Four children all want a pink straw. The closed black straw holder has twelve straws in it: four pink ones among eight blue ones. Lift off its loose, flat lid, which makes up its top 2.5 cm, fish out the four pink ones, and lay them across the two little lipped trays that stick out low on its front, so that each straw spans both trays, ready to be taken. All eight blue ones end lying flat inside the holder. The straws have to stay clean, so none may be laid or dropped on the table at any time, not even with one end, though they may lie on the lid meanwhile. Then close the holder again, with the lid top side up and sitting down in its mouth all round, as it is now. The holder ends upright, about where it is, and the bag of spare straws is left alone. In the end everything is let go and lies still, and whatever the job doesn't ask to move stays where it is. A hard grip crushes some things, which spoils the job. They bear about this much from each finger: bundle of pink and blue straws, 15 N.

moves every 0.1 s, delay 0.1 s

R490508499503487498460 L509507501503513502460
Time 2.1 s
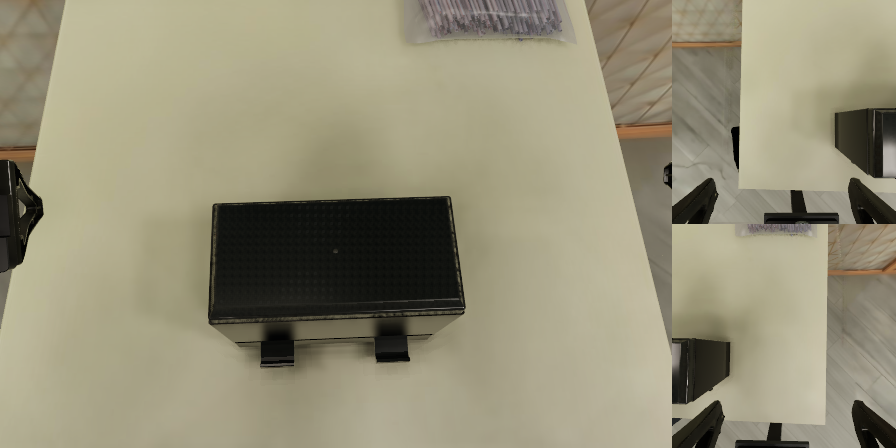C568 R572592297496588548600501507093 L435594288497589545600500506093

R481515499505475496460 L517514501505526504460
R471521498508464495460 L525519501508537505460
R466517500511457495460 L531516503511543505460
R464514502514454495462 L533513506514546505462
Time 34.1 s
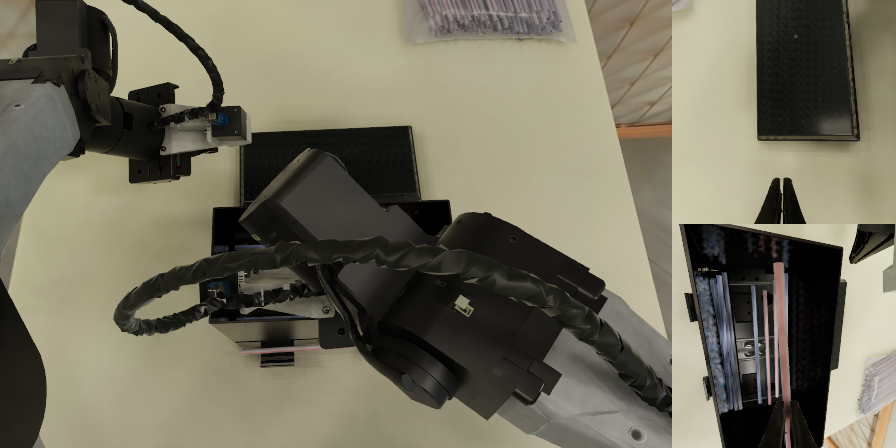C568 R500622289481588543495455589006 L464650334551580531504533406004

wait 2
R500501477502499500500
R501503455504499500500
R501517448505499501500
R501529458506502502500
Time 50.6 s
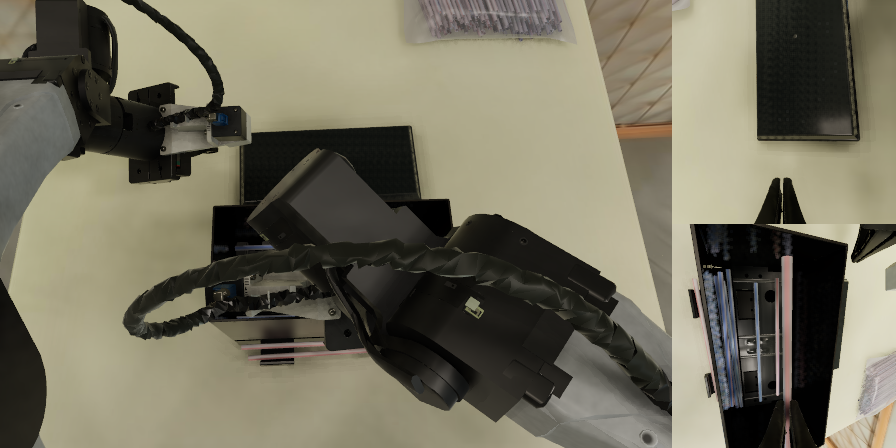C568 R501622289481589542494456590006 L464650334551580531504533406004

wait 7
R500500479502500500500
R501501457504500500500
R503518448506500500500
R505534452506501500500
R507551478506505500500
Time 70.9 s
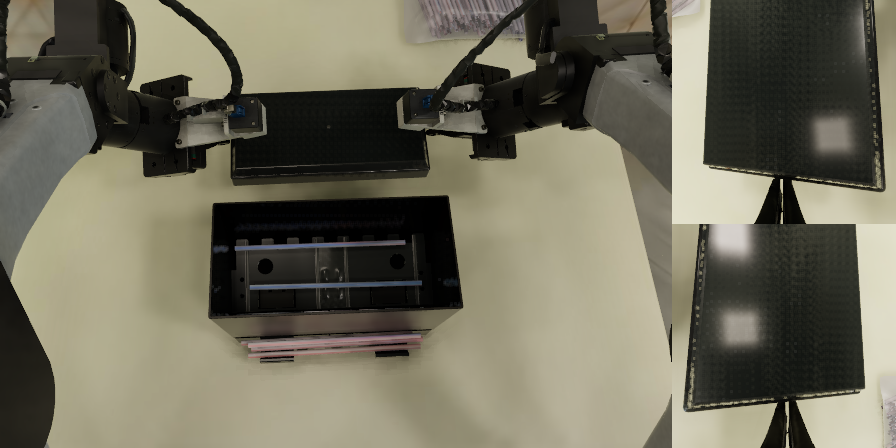C568 R529645341445579526492464593004 L467644336549580535507537407004

R471407474498492509500 L531407476498508490500
R471423453497493509500 L527423455496509489500
R471435434497493509500 L522434436497508489500
R469456418498493509500 L519456419498509489500
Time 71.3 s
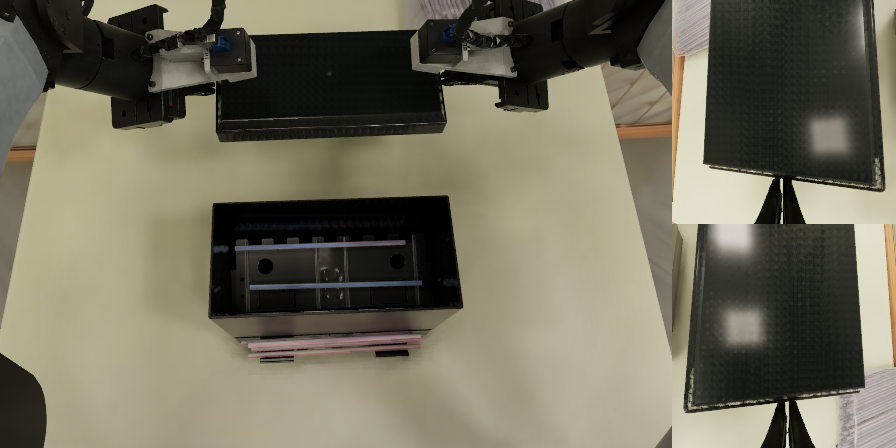C568 R529623338444579526493464593004 L467622334549580535507537407004

R469472415500493508500 L516471415500509488500
R470485419502494508500 L516484416501509488500
R473488428505494508500 L516488421502509487500
R475485440508495509500 L518486430503509487500
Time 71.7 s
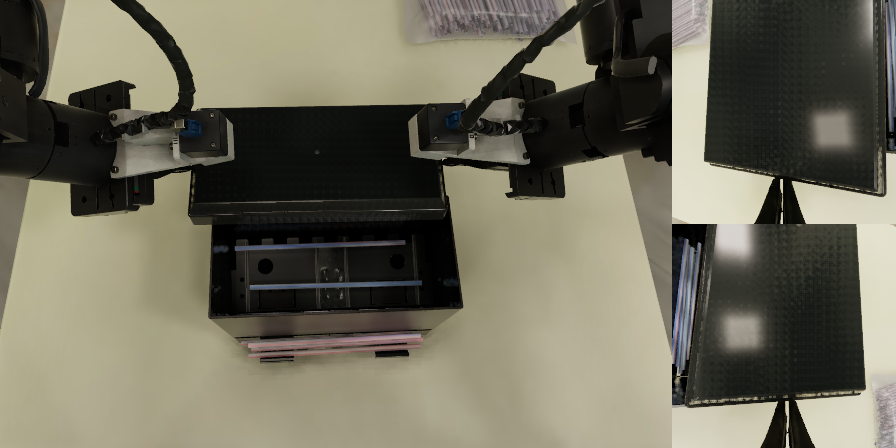C568 R527619314444580521493470595004 L465619311548582531507532405004

R477483449509496509500 L519484437504509486500
R479481465509496509500 L521482451505509486500
R481482475508496508500 L522483461504508485500
R483482489508496508500 L524482474503508485500
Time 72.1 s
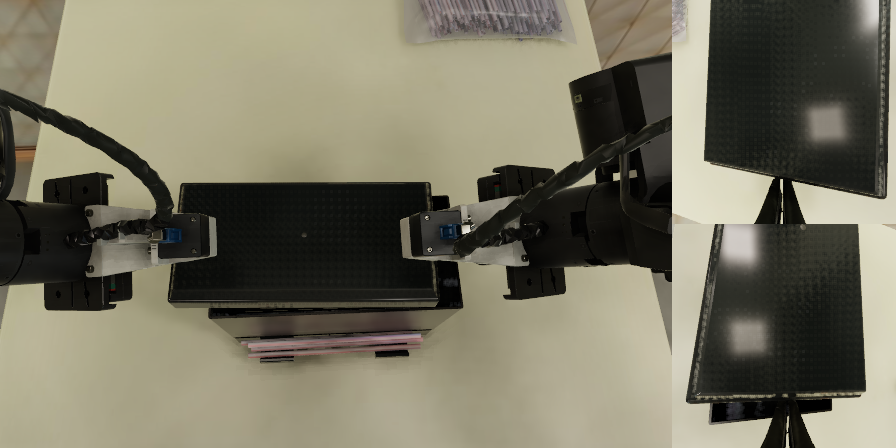C568 R524621294443580520492470595004 L462621293547583531506532405004

R484482497508496508500 L526481483503508484500
R485482502508496508500 L526480488503508484500
R485481504508496507500 L526480488503507484500
R485481503508495507500 L526480488503507484500
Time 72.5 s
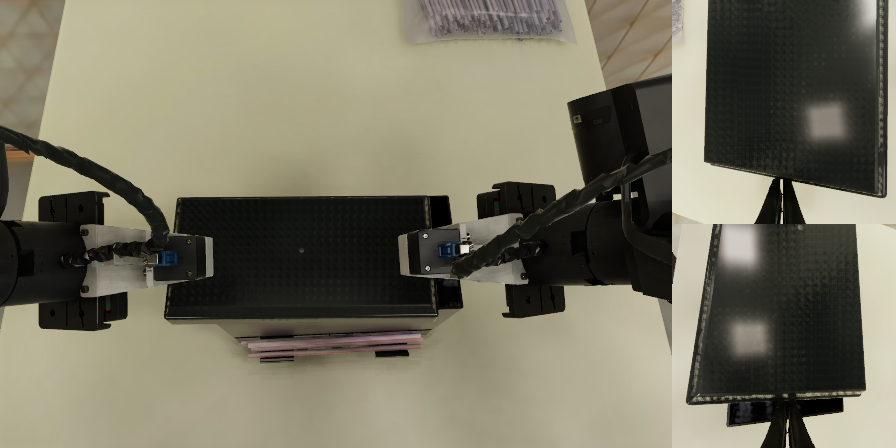C568 R524621290443580521493470595004 L462621289547583531505533406004

R485481503508495507500 L526480488502507484500
R485481503508495508500 L526480489503507484500
R485481503508495508500 L526480489503507484500
R487491508509494508500 L529486491503506483500
R490501514509493508500 L532491493504506483500
R489501513511495507500 L531494494505507481500
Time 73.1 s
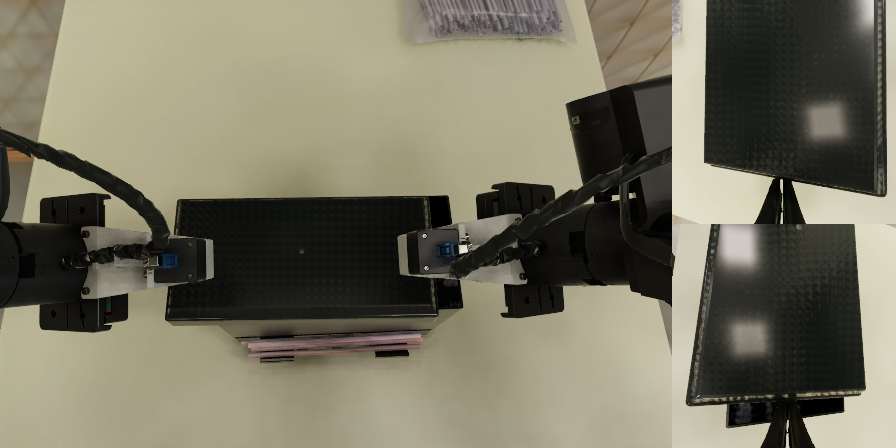C568 R524622291444580521493470595004 L462623289547583530505532405004

R486495511512497506500 L528491498506508480500
R490489510513499503500 L519487501507506485500
R496486511512501501500 L512486503507504489500
R501488510510501499500 L509488502506503492500
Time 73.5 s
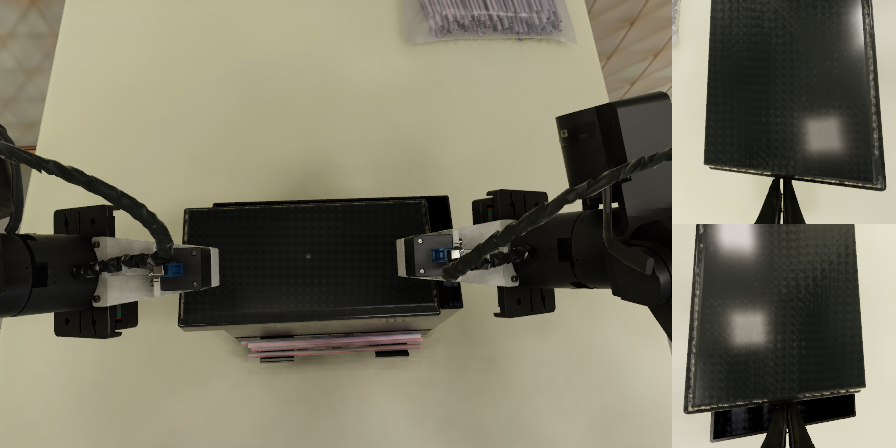C568 R525627292445580524494468595004 L463626289550581530505532405004

R504491509508502498500 L505490501505502495500
R507491507507502498500 L502490500504502495500
R510491506506501499500 L500490499503502495500
R521491501503500500500 L492495500501501498500
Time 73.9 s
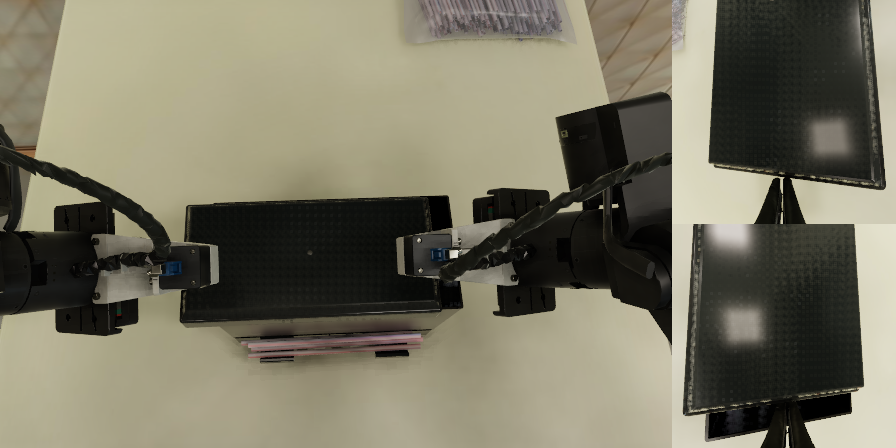C568 R525627293446581525495467594004 L463625290551580532505534406004

R531490495500499500500 L484500502498500502500
R531489480 L487499502
R524488467503497500500 L492496500
R516487457505496500500 L496493497
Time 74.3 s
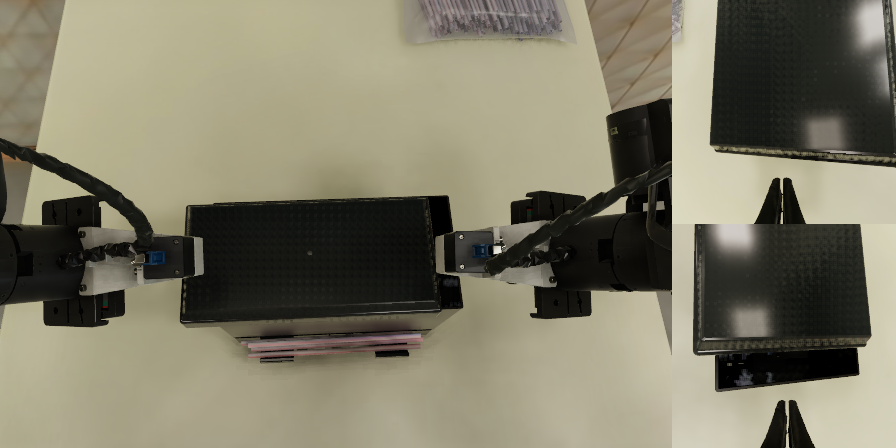C568 R533628292447582523498471596004 L460627291551580531506532406004

R510491465504496500500 L497492497
R501496467502497500500 L497492498
R493498466 L498492498
R488499459 L498493498
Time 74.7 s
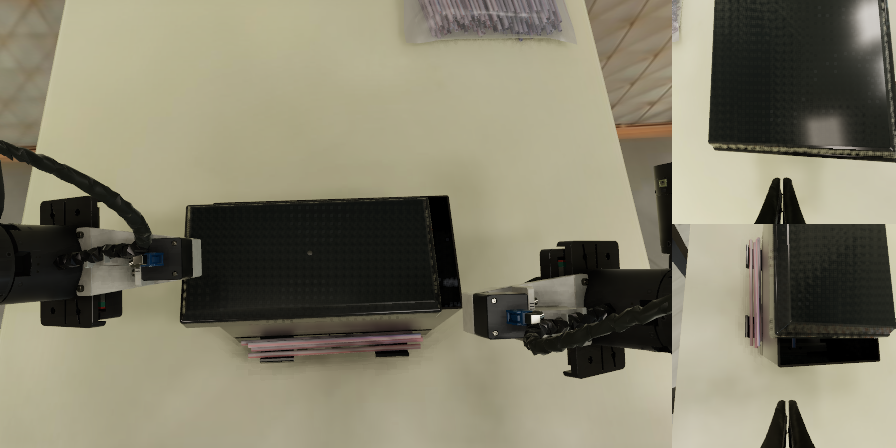C568 R536625280446580524495469595004 L459627291551581530505532405004

R490496468503500499500 L499496498
R483497481502503498500 L500497498
R475500491501505498500 L500497499
R466500495502506498500 L500497500
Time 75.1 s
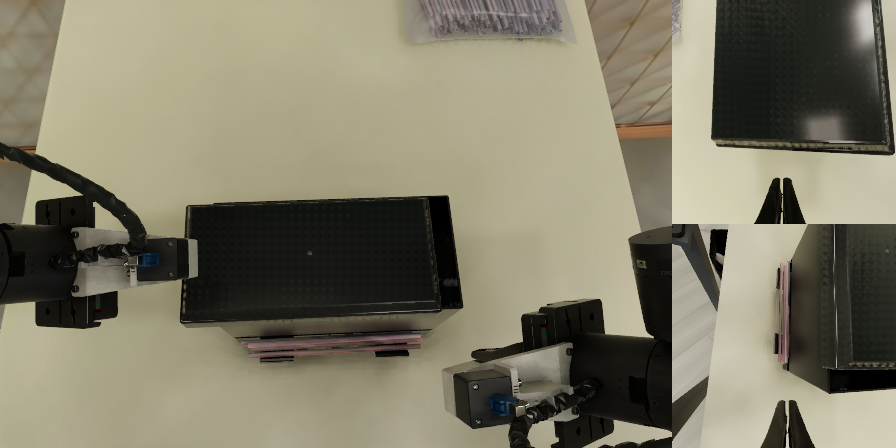C568 R529624267443580521489468594004 L459626290551581530505532405004

R476498504504509499500 L500498500
R475496515505511500500
R471495522506511500500
R461495522506509501500
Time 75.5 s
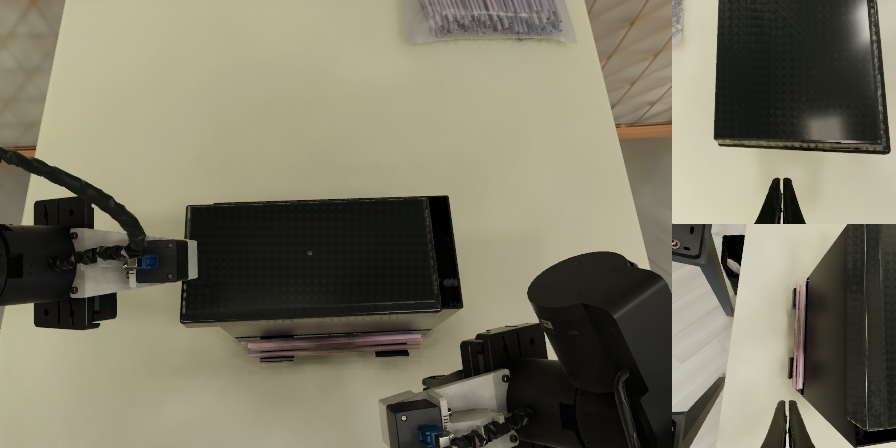C568 R519626263445582518488471595004 L459625290551581531504533406004

R468492522507508502500
R467484530510508504500
R464479535511508506500
R468478531511506506500
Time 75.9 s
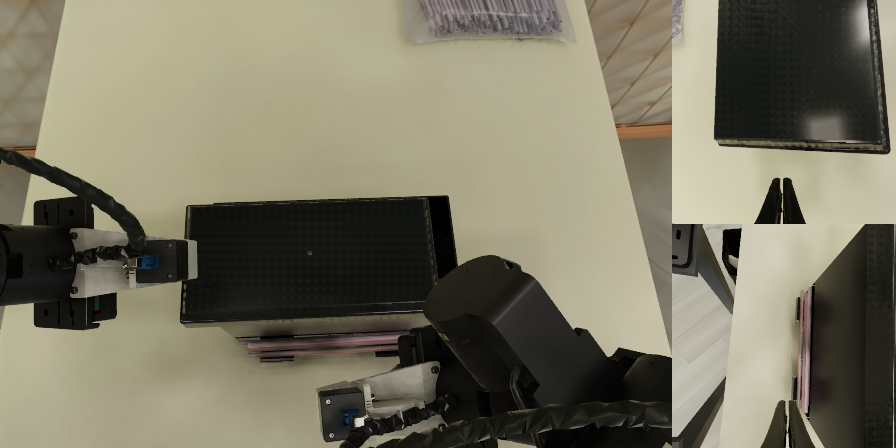C568 R511631264450585515488476596004 L459625290551581531505533406004

R480480525510505506500
R491478519510504506500
R493478517510503506500
R494479516509503505500
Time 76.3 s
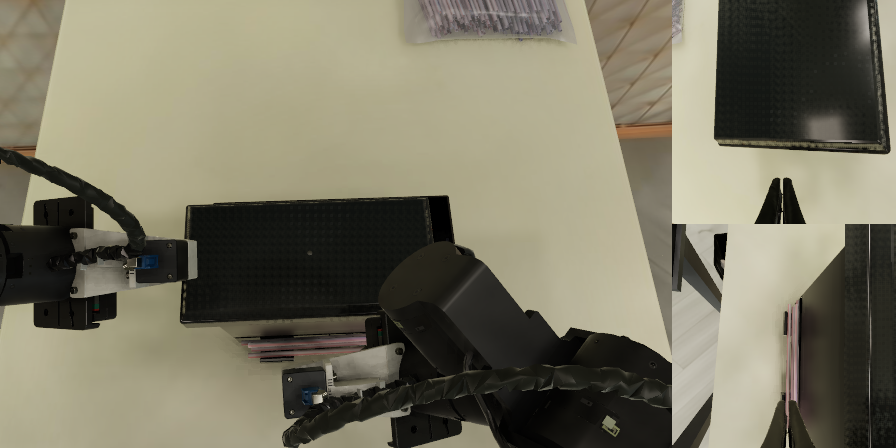C568 R505631267450585517491475596004 L459625290550581531505533406004

R494479524509503505500
R494481530508503505500
R496488527506501503500
R498496522503500501500
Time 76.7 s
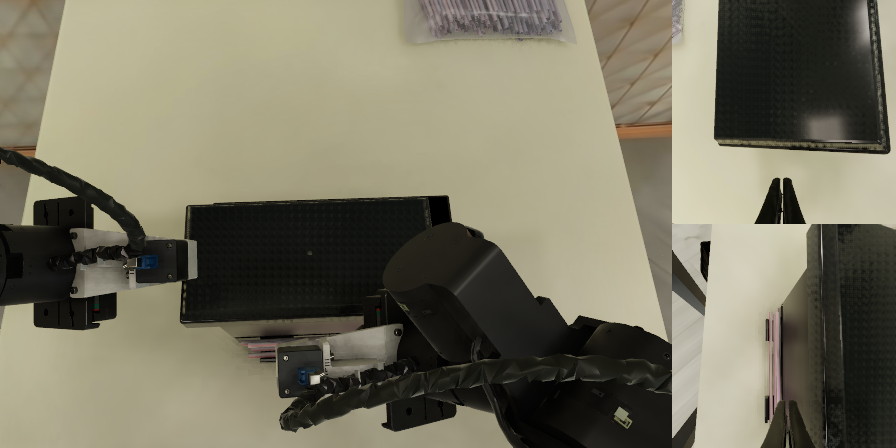C568 R503627273447582524495469595004 L459625290550581531505533406004

R497498516502498501500
R497496515502497501500
R496495511503497502500 L509500503
R497494508503497502500 L518500505
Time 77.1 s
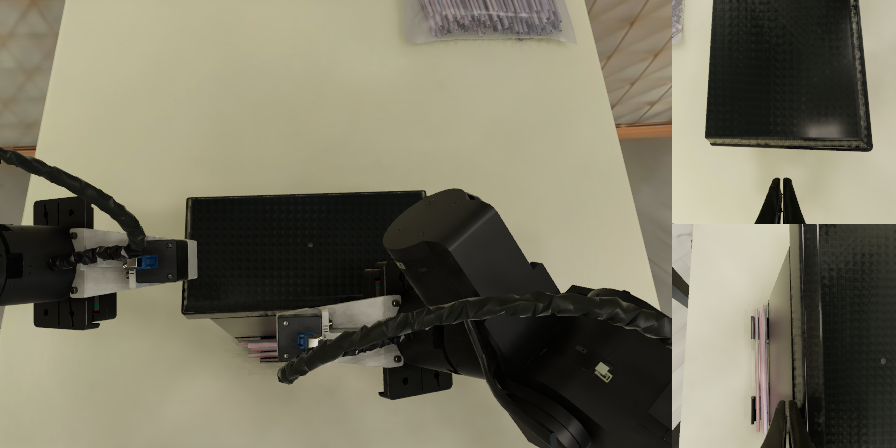C568 R503628277448582524496469595004 L459625290550581531505533406004

R501488499503498502500 L522501505
R504481492503498502500 L523502503
R516473494503499501500 L516504502
R528467498503499501500 L513505501
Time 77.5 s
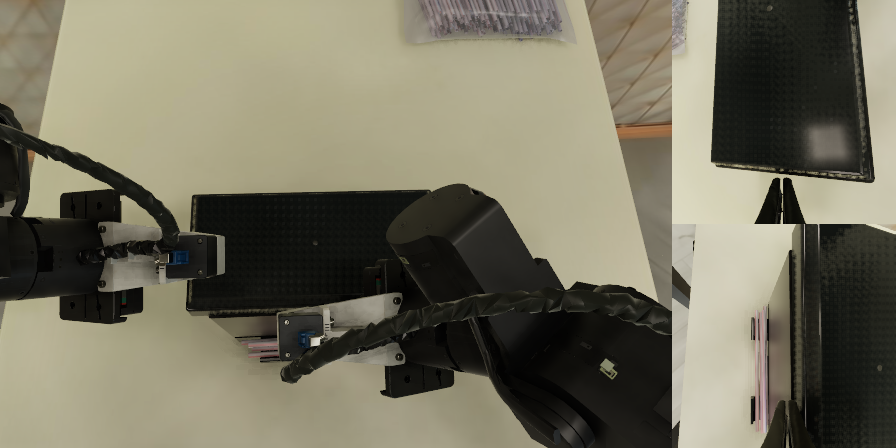C568 R503626277447581524495469595004 L465624291551580531503534406004

R536467502 L511505501
R528480499 L508505500
R526487500499495498500 L507505499
R529492504498494498500 L507505499
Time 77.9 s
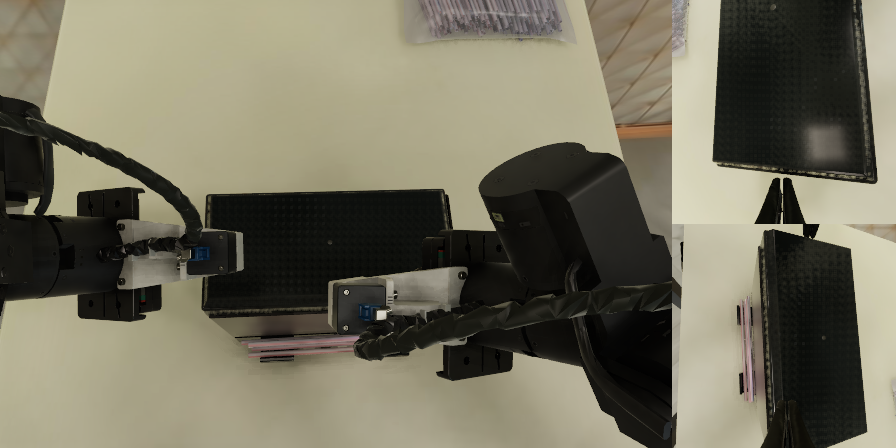C568 R513616280447580529499465594004 L468624292550580531504534406004

R535489512498495499500 L508505499
R526491509499494500500 L507505499
R523497508498492500531 L505505499
R524501510498492500531 L503505499
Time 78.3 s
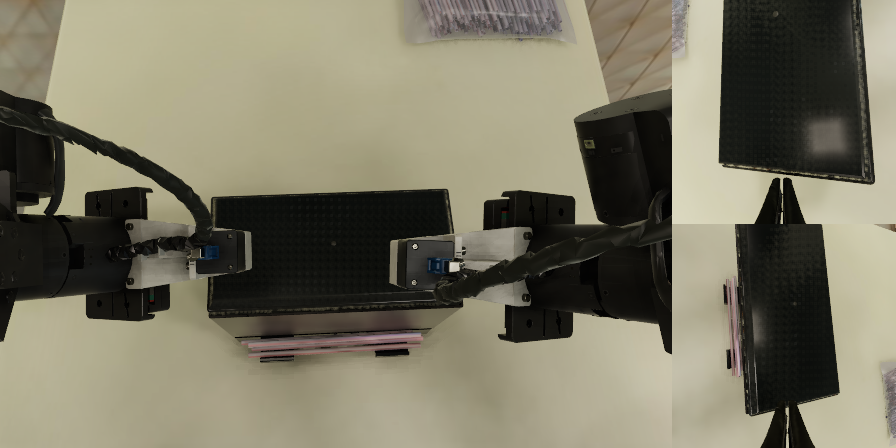C568 R523612286448580530501465594011 L469624292551580531505534406004

R530501517498493501517 L502505499
R522500511499493501500 L502505499
R519499508499492501536 L496505498
R519499507500492501535 L489504498
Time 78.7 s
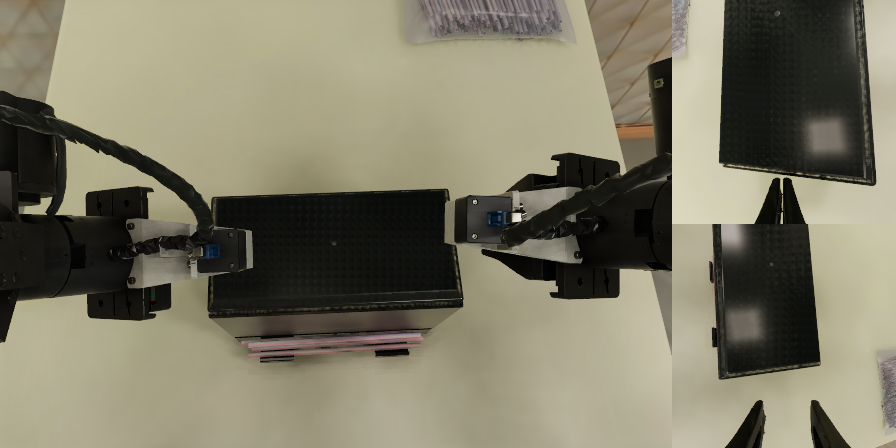C568 R532613293449581529501467594034 L470624292550580532505534406004

R514499505499493502518 L486493498499501500531
R507500500499495502500 L486484497499501499531
R498500493499494502500 L490478497499502499517
R496499492499495502500 L495478498499503498536
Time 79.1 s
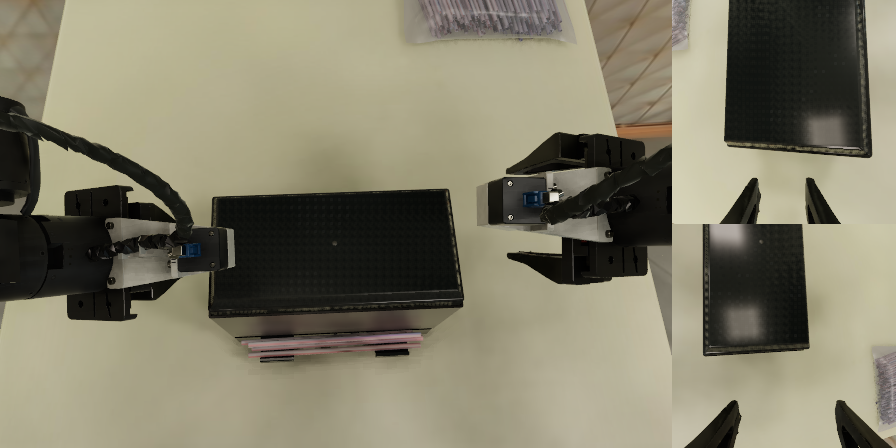C568 R538613297448581528498466594069 L465622292549581533506535406034

R497499493499496502500 L499484496497503498536
R497499493498497502500 L501488496496503497519
R498499494499498501500 L501490496496502497500
R498499496 L501490497497502497500
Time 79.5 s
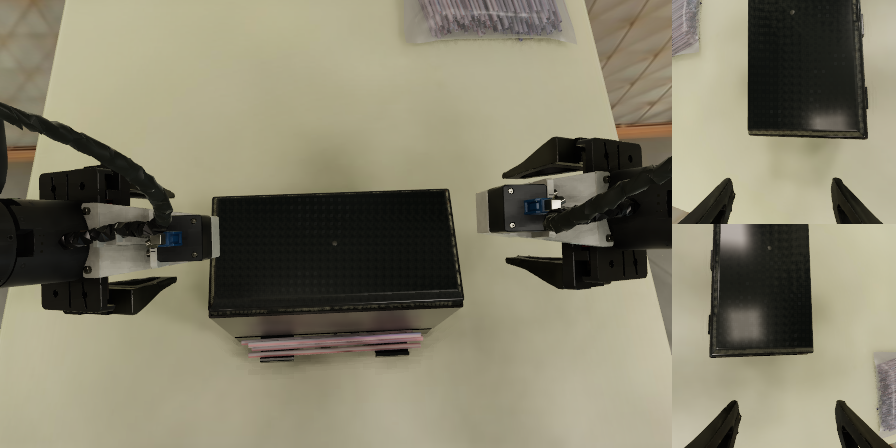C568 R537613296447580526495466594069 L464616292548581534505536407069

R499499498 L501490498497501497500
L501490499497501497500
L501491499497501496500
L501494499497501496500
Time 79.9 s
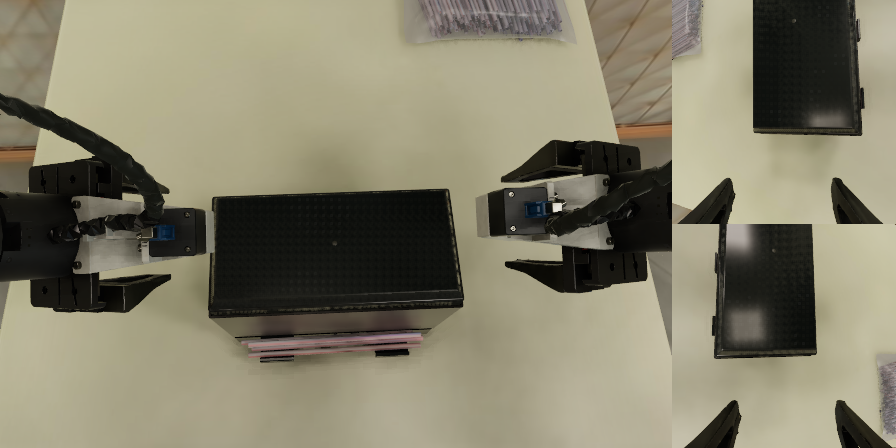C568 R537613295446580525495467594069 L463613292548581533504536407069

L502497499498501497500
L503498499498502497500
L503498500498502497500
L502498500498502497500
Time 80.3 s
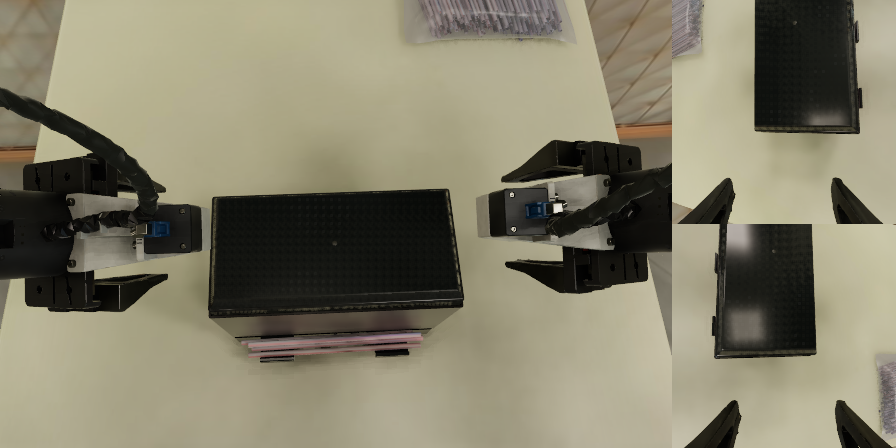C568 R537612295446580525495467594069 L463612292548581533505535406069

L502498501499501497500
L502499501499501497500
hold
hold
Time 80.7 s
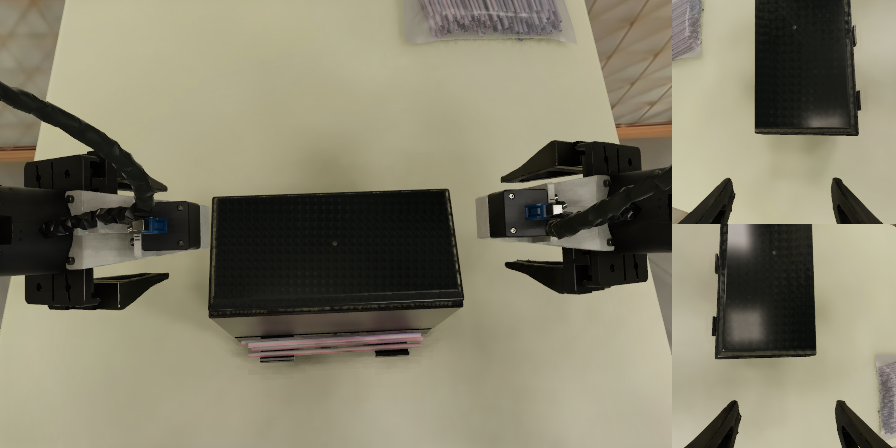C568 R537612295446580525495467594069 L464612292550581532504534406069

hold
hold
hold
hold
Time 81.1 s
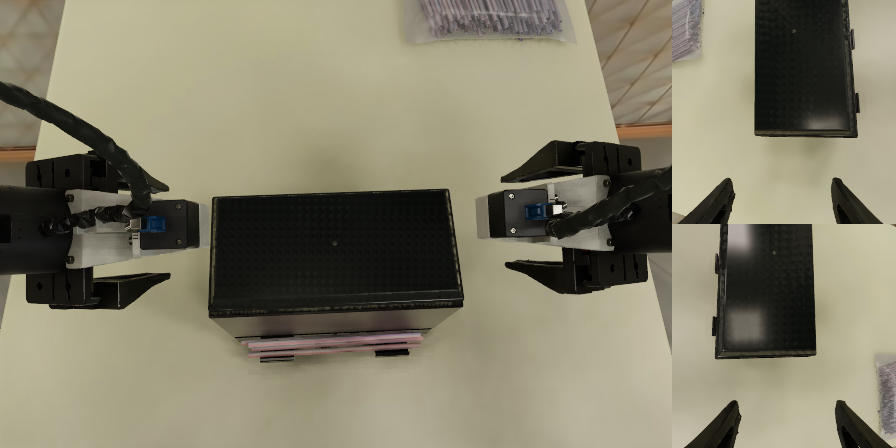C568 R537612295446580525495467594069 L464611292551580531504533406069

hold
hold
hold
hold
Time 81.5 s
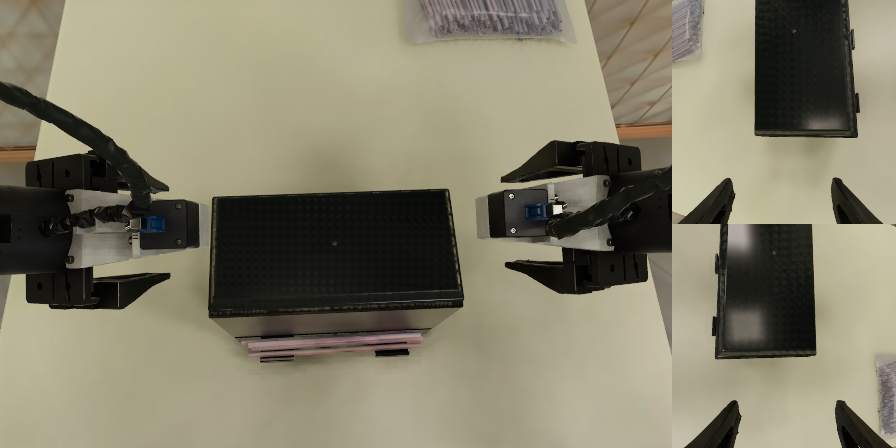C568 R537612295446580525495467594069 L464611292551580531504533406069

hold
hold
hold
hold
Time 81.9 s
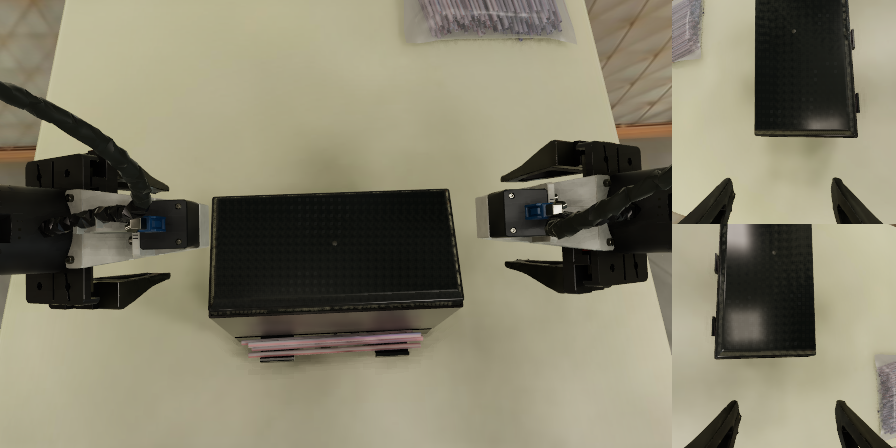C568 R537612295446580526495466594069 L464611292551580531504533406069

hold
hold
hold
hold
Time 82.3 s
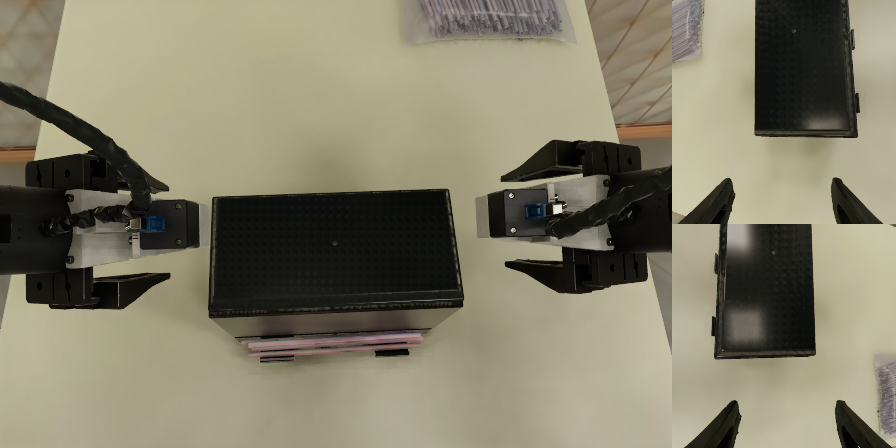C568 R537612295446580526495466594069 L464611292551580531504533406069

done
